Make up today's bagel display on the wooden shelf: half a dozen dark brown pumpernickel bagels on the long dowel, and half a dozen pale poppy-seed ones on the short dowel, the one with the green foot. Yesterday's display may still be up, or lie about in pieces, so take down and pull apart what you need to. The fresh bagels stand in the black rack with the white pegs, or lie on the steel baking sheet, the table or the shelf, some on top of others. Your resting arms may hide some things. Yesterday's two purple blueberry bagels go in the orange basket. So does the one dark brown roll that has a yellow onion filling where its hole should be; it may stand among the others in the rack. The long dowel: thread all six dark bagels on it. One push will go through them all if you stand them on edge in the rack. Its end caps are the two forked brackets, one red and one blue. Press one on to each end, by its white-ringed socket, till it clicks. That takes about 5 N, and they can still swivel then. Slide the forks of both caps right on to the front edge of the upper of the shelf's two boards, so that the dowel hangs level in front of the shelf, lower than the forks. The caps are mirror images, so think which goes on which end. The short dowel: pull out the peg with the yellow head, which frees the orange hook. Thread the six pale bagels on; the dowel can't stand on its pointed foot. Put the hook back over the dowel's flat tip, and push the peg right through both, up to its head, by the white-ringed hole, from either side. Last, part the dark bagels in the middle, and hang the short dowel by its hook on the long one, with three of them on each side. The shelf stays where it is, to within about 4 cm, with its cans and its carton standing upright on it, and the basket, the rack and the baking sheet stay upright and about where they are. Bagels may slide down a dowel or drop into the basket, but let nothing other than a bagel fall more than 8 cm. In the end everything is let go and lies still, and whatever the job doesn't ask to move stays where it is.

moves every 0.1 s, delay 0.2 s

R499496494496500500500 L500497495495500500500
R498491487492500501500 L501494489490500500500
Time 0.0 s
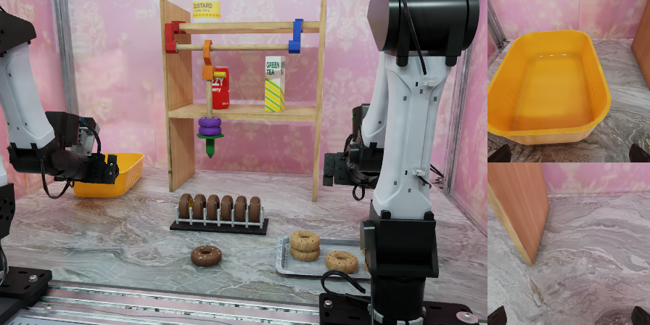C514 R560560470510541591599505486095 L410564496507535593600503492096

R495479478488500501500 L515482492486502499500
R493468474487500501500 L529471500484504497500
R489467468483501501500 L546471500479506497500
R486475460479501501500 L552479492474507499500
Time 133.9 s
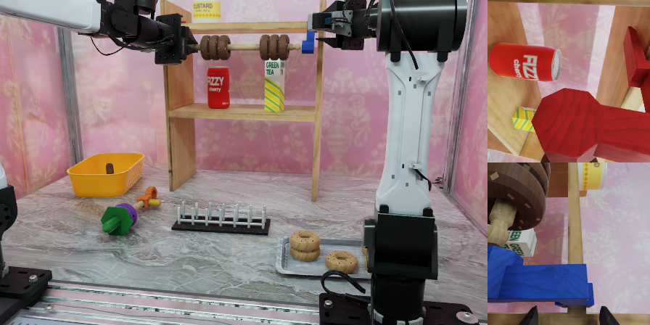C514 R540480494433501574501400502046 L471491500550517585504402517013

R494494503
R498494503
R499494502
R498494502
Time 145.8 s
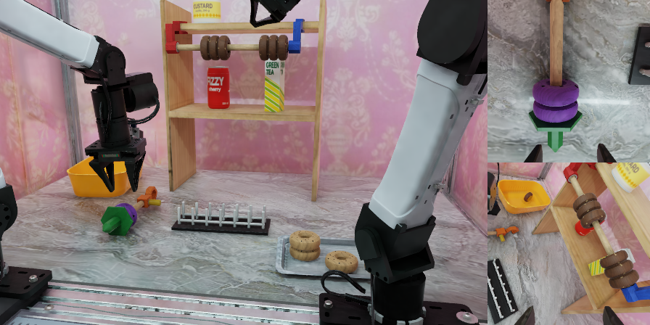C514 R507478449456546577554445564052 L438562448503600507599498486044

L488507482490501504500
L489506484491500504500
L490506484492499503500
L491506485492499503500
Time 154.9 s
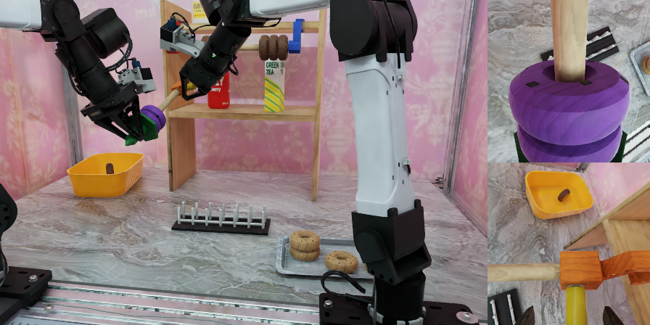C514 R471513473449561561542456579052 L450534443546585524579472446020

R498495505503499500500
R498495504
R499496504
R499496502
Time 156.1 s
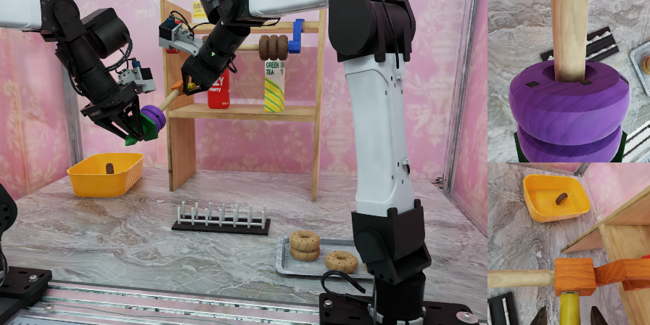C514 R471512474449560562541454579014 L450534443546585524579473446020

R500500500500500500493
R500500500500500500493
R500500500500500500493
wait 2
R503499498
R506499496
R510498494
R513497491
R517496488
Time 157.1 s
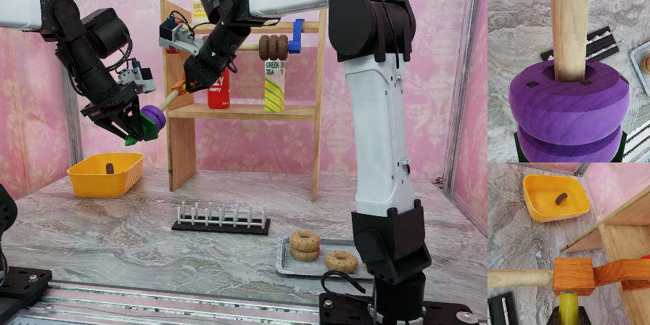C514 R471512474448559561541454579014 L450534443546585524579473446020

R521495486
R518496488
R518495489 L498500502
R519495488 L497501502
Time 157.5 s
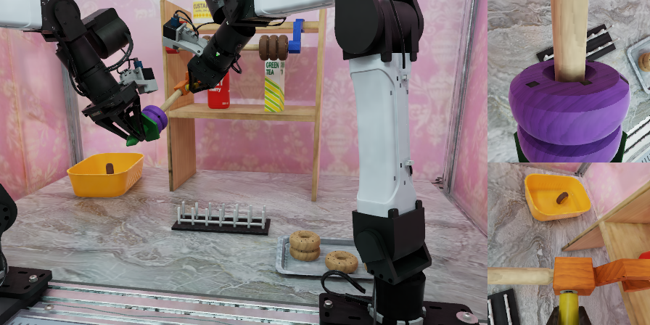C514 R473512472448559562541454579014 L451534442548585523577472443020

R521495487 L496501502
R520495487 L496501502499497500490
R521496487 L495501503499496501490
R522497486 L494502503499496501490
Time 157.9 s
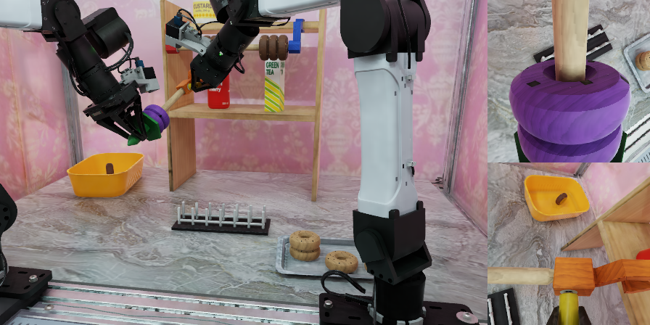C514 R474511472447558562542454578014 L452533442549584522576471441020

R524497485498501498490 L494502503499495502490
R525496484498501497490 L493502503500495502490
R523498485498501497490 L492503504500494503490
R522499486498501496490 L491504504499494503490
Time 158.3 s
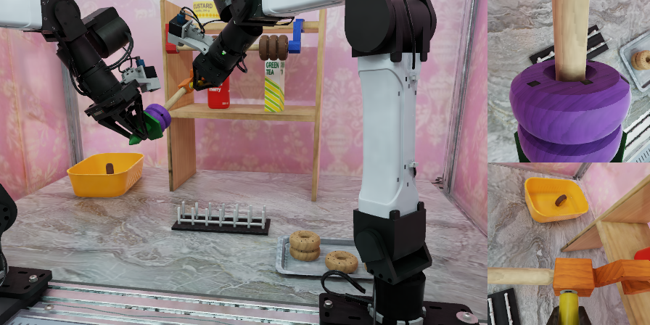C514 R475510471446556562542454578014 L453533442551583521574470440020

R521501487497501496490 L490504504499494504490
R520501487497501496490 L489505504499493504490
R520501487497501496490 L489504504499493504490
R520501487497501496490 L489505504499493504490
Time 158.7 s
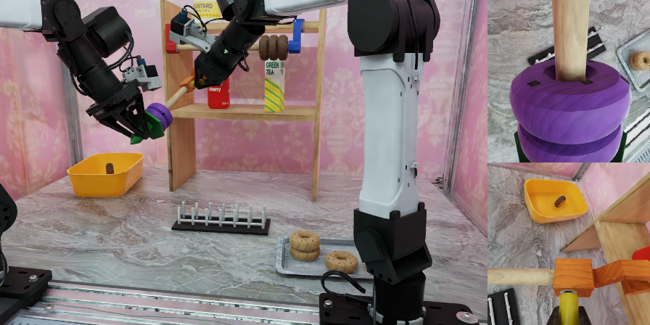C514 R476510471445556562542454578014 L453533442551583521574470440020

R520501487497501495490 L489505504499493504490
R520501487497501495490 L489505504499493504490
R520501487497501495490 L489505504499493504490
R520501487497501495490 L489505504499493504490
R520501487497501495490 L489504504499493504490
R520501487497501495490 L489505504499493504490
R520501487497501495490 L489505504499493504490
R500500500500500500490 L489505504499493504490
L489504504499493504490
L489505504499493504490
R503499498 L490504503499494503490
R505498497 L492504502499495503490
R505498497 L496503499
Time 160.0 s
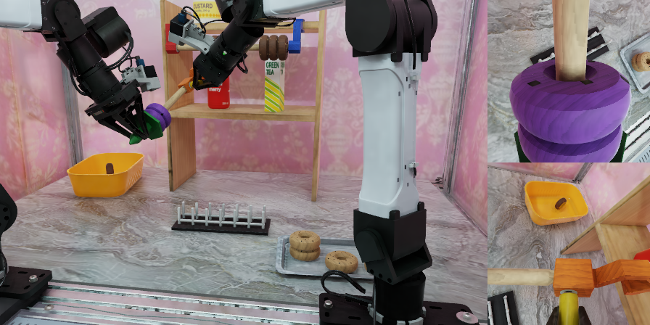C514 R475511472445556562542454578014 L451533443549584523577471443020

R504496497 L508499493501507498490
R502495497 L513496492501511496490
R501495498 L514496492501511496490
R500497499 L513496493501510496490
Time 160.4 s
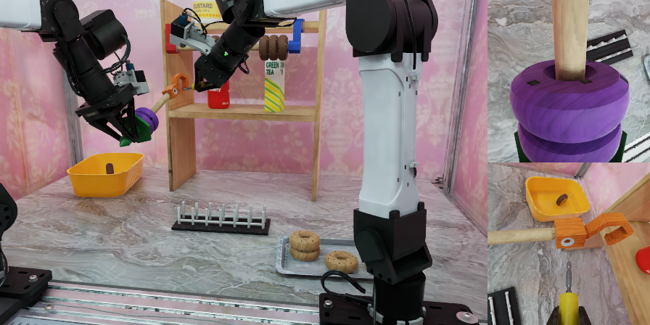C514 R476511471445557561542455579014 L447535445541587527585475453020

L510496496502508496490
R498504501499500498490 L506497499502505497490
R497506501499501495490 L504498501502503498490
R499506500498501496490 L502499501
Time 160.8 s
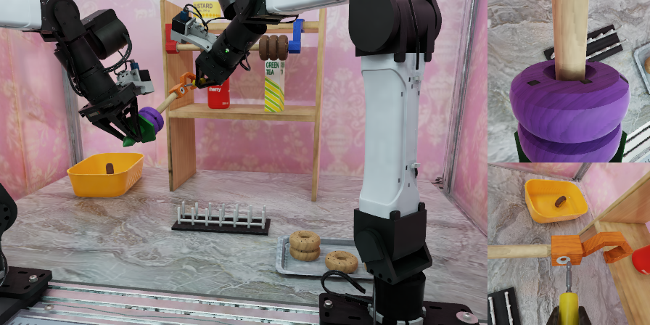C514 R476510471445556562542454578014 L449534443546586524580472446020

R501507500496501498490
R503510497495501499490
R504509496495500499490
R505507495495500500490
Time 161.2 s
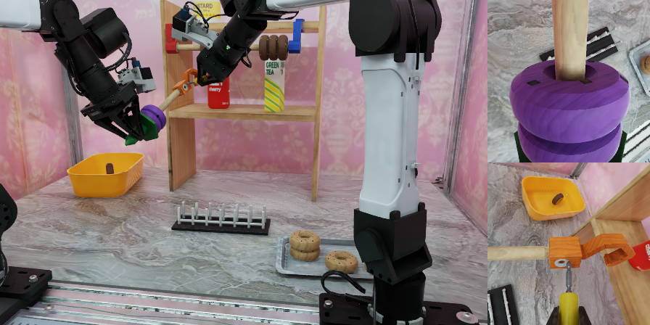C514 R477509470448558563542454578014 L450534443547585524579472445020

R506505494497500500490
R507503493
R507502492500499500490
R506505493
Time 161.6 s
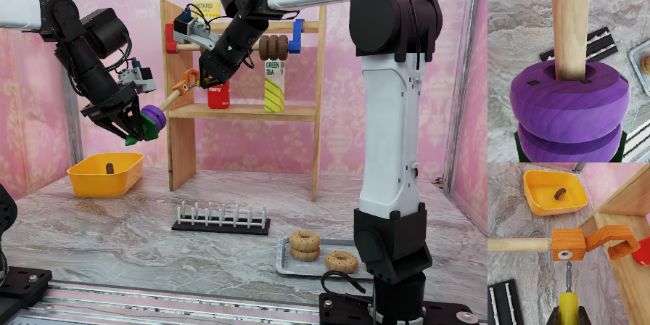C514 R479509469448559562542454578014 L450534443547585524579472445020

R503509496
R500510498
R499510499
R499509499
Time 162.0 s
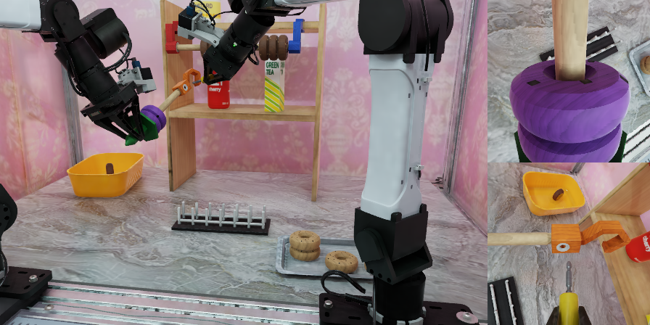C514 R481508468448558563542453578014 L450534443547585524579472445020

R499509499
R499507499
R498504500
hold
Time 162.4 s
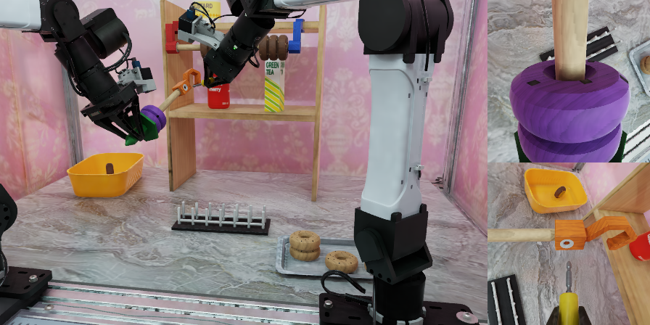C514 R481510467449560562542454579014 L450534443547585524579472445020

hold
hold
hold
hold
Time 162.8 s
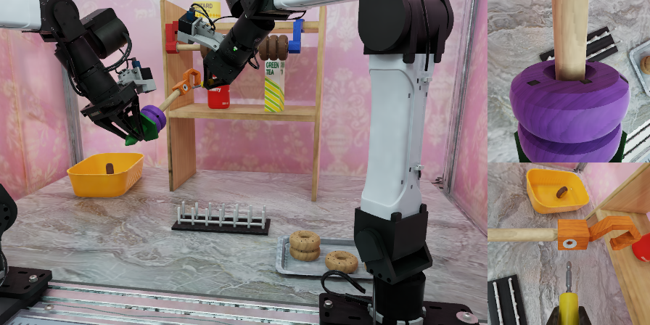C514 R481510467448559562542455579014 L450534443547585524579472445020

hold
R503508510500503503490
R505514519501507507490
R515532527499511510490
R521543532498515513490
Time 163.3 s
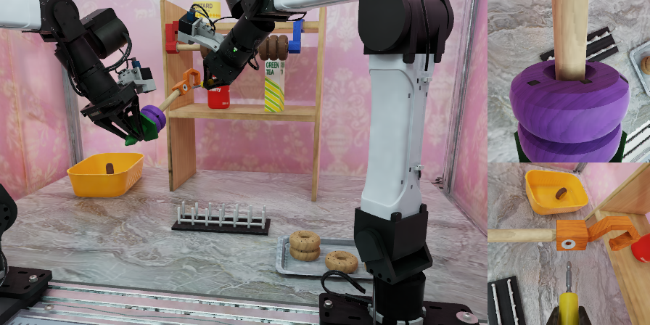C514 R482512469448558563543455578014 L450534444547585524579472445020

R528549531497517515490
R531548529498518517490
R533547524499518518490
R535547519500518519490
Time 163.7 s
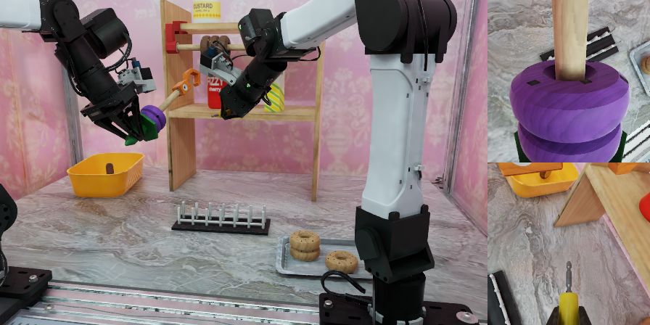C514 R493532477454558567560464572014 L450534444547585524579472445020

R537547512500517519490
R539545506501517519490
R541541498501518519490
R542538492502518519490
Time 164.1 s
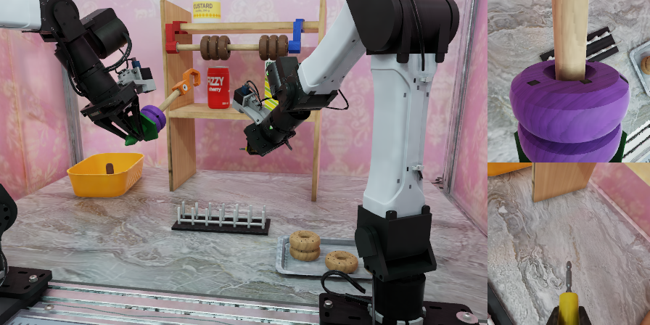C514 R508552478460556573577477560014 L450534444547585524579472445020

R541534484502517518490
R540531479502517517490
R531525480503514514490
R522520484503511512490
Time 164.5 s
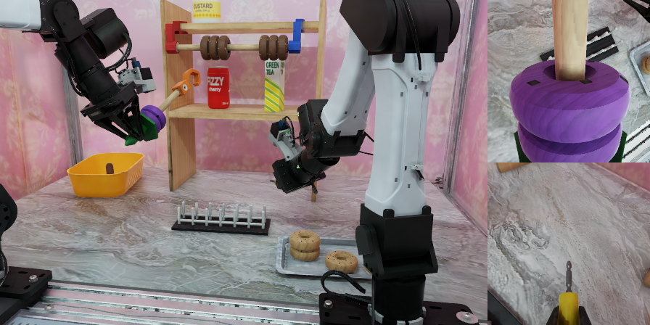C514 R524569470468554578589490544014 L450534444547585524579472445020

R511514495504506509490
R504511502505504506490
R500510505504502504490
R499512503502501503490
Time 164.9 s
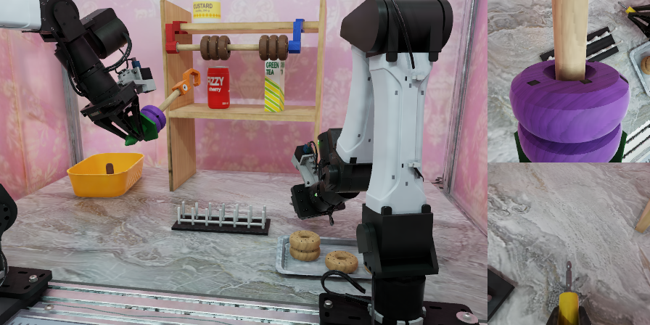C514 R530578464471552580593497536014 L450534444547585524579472445020

R499510502
R499509501
R500505501
R500503501
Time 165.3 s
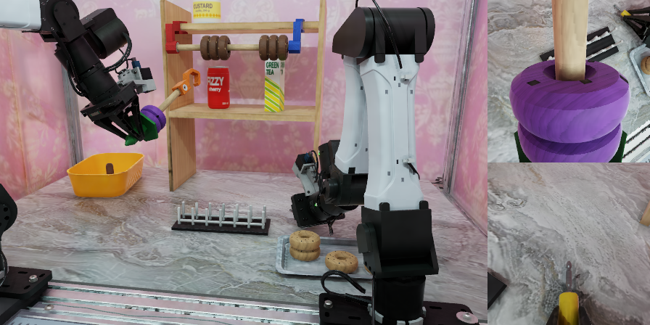C514 R530581464470551581593498536014 L450534444547585524579472445020

hold
R500503500
R501504499
R501505499497501501490
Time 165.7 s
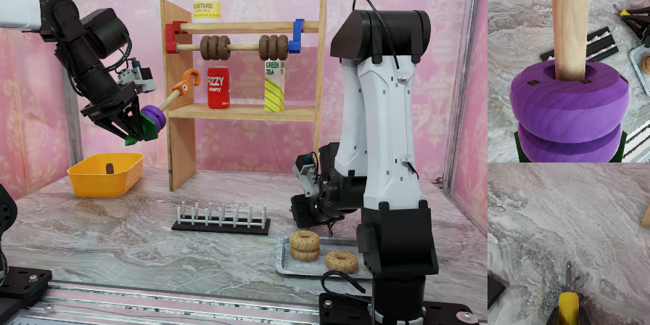C514 R529581465470549582593497536014 L450534444547585524579472445020

R501505499497501501490
R500504499
R500504499
R500503500
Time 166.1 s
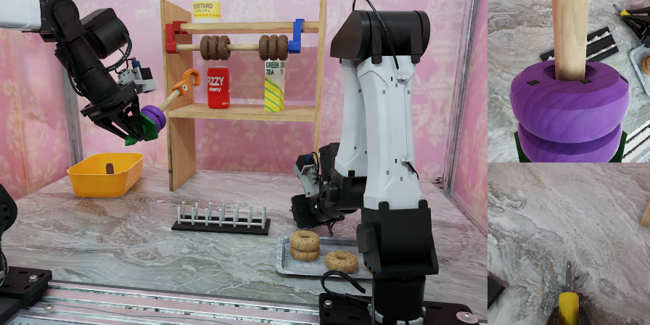C514 R530581465470549582594499535014 L450534444547585524579472445020

hold
hold
R500499502
R500498502
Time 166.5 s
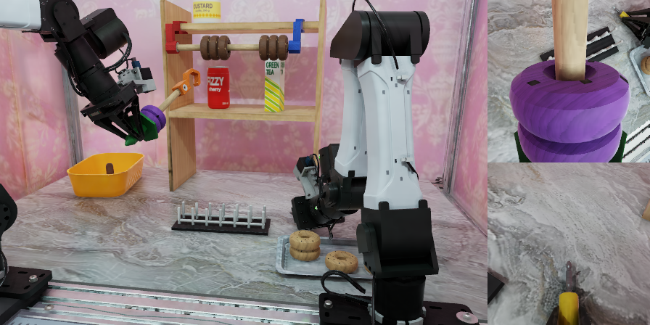C514 R530583464470551581594500535014 L450534444547585524579472445020

R500498502
R500498502
R500498502
R500498501
hold
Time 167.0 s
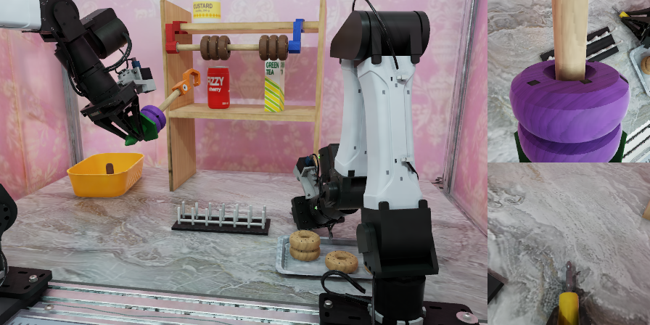C514 R530582464470551581594500535014 L450534444547585524579472445020

hold
hold
R500499500501500500523
R500500500501500500523
R500499500501500500518
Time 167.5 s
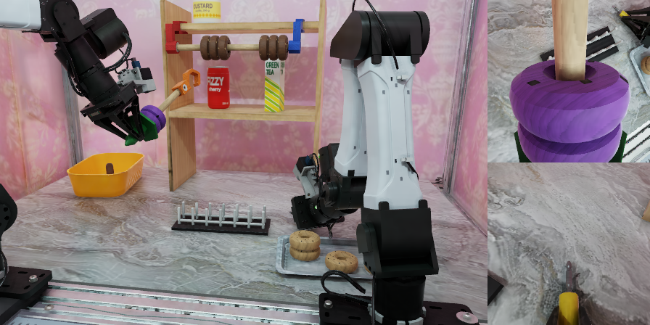C514 R530582464470551581594500535018 L450534443547585524579472445020

hold
hold
hold
L495504512507510503490
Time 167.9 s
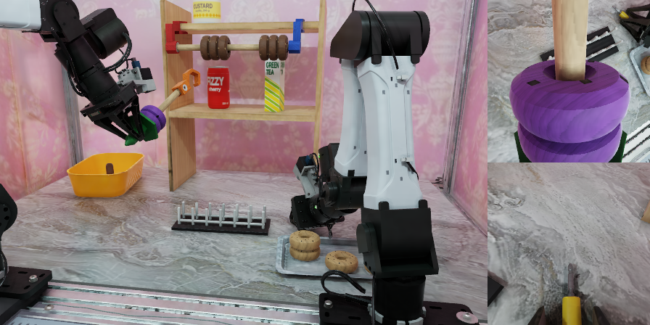C514 R530582465470550581594500535036 L450534443547585524579472445020

R500502498 L490509525515520507490
R500502498 L482517542522528511490
R500503498 L478523553526533513490
R504500486497499499500 L477524559529538514490
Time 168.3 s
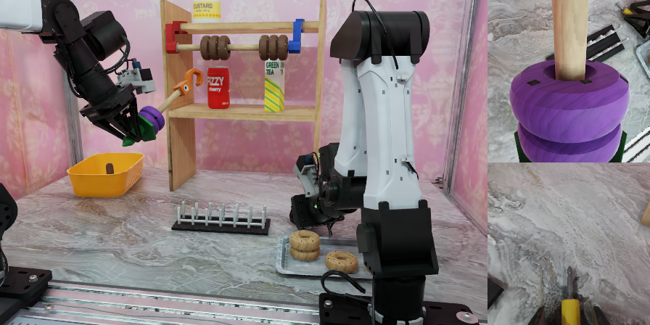C514 R530582465470550581594499535036 L446537449544586526574482435020

R507498474494499499500 L478522562531541515490
R505488477494495494500 L478521565533544516490
R500477490496491489500 L477521567534545516490
R484475515496485482500 L477521563531542515490
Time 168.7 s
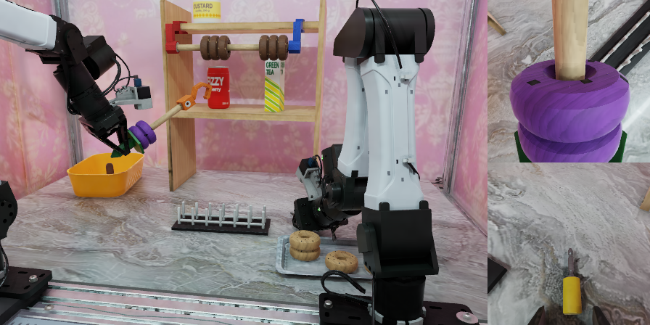C514 R532581459471553580594500535036 L435547467538587532552509415020

R472479533494481478500 L478521558528539513490
R461479539493478475500 L485515545522531509490
R459479533491477473500 L491508536518524506490
R459478521490477471500 L499498524513517502490
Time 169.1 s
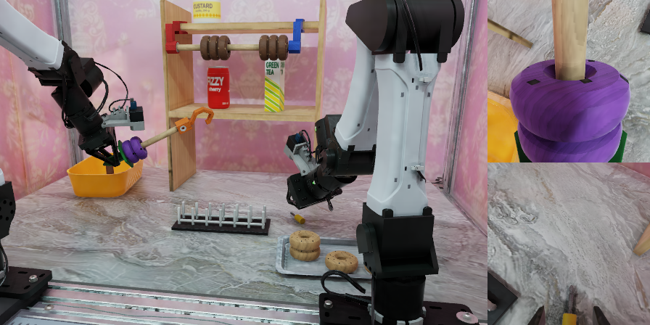C514 R523567472466554577585483549036 L425558484536585538518533407020

R459474515490476470500 L504492516510511499490
R459468504491475470500 L506489511507507497490
R460465496492474470500 L506490508505505496490
R463463484492473469500 L505491507503504496490
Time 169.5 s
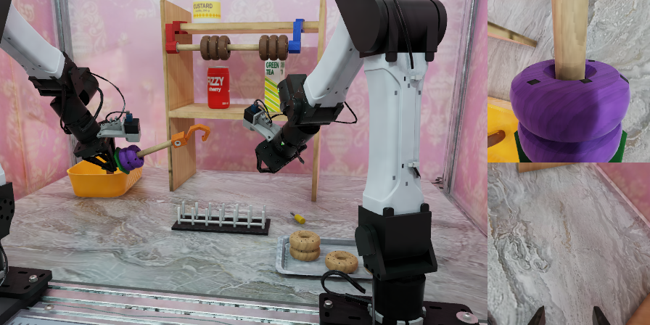C514 R507553483463563568565465568036 L423559488537584541506541409020

R465461477493472469500 L505491506503503496490
R470459467494472469500 L504493505502502497490
R474457460494472470500 L503496503
R478460459497474473500 L502499501
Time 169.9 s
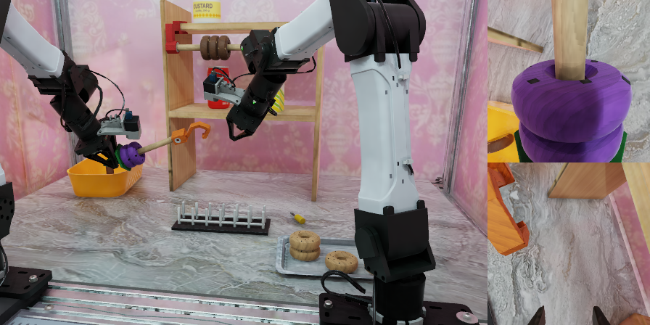C514 R491534483462571559533451580036 L424557489539582542504544410020

R481463463499476476500
R489490474497484482500
R494512486496490486500
R502522491494495490500
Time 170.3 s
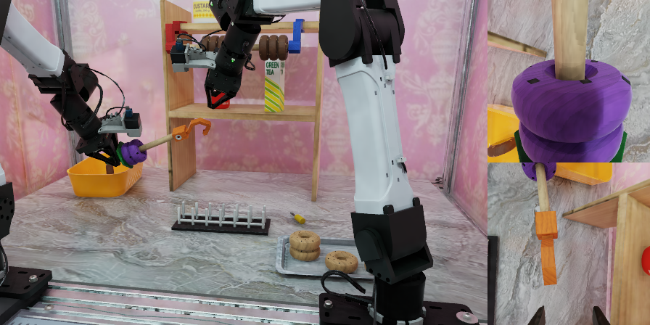C514 R480517475461575553503443582036 L425557490541581542504544410020

R503517494495498492500
R505508494497499495500
R504502494498499496500
R504500495499499497500
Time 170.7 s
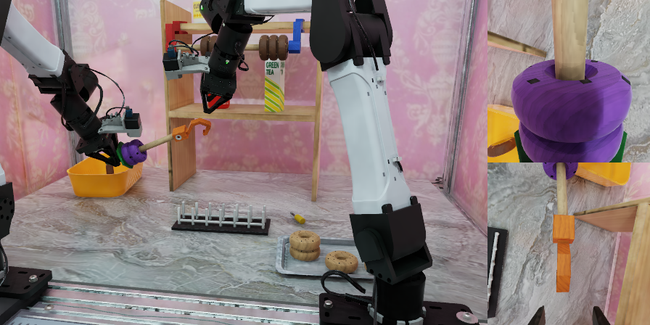C514 R480522475465580549497446584036 L425557490541581542504544410020

R503500495499499497500
R502499496
R501498497
R500497498
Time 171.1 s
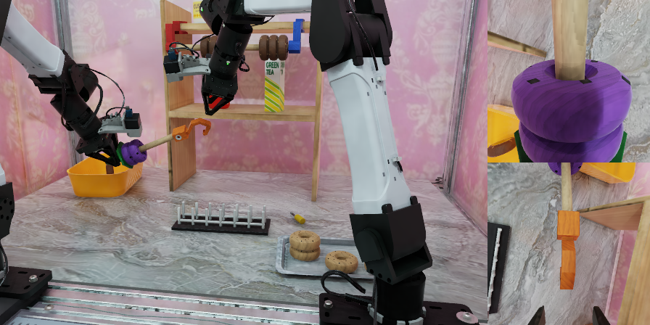C514 R481523474467581548495448585036 L425557490541581542504544410020

R499497499
R499497500
R499497500
R499497500
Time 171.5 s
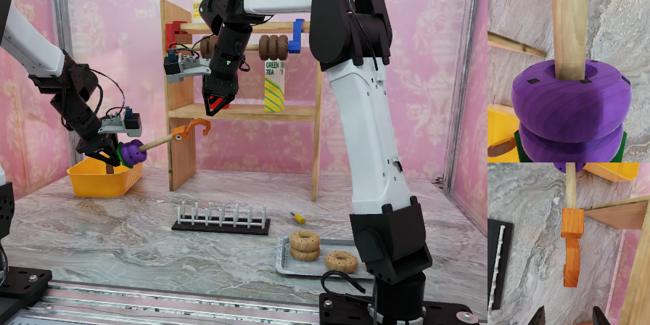C514 R481523473467582548494448585036 L425557490541581542504544410020

hold
hold
hold
R498506506495501504522
R495514512491502507522
